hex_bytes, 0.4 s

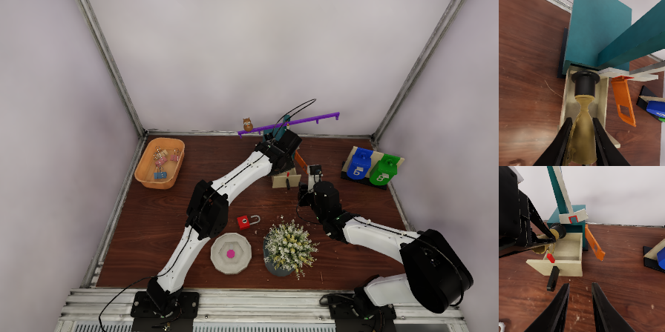R 219 761 518, -13 43 89, 99 2 13, 29. L 129 759 601, 17 82 54, 93 -32 18, 28. Camera 894, 2 79 62, 100 -2 0

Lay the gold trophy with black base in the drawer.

800800800800800800AE07DF865866740765849C11
